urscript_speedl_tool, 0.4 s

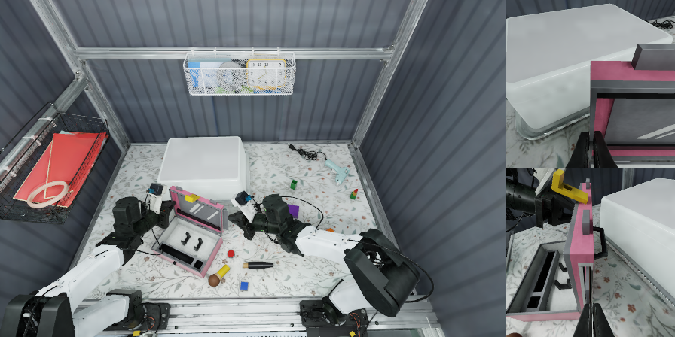R -75 719 385, -88 34 33, 41 17 90, 0. L -297 735 451, 36 45 82, 92 0 -40, 3. Camera 867, -1 77 64, 100 1 0

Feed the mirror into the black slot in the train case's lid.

speedl(in_tool([0.008, 0.001, 0.022, 0.00, 0.00, 0.00]), a=5) # right
rq_move(255) # right
speedl(in_tool([0.000, 0.000, 0.000, 0.00, 0.00, 0.00]), a=5) # left
rq_move(255) # left
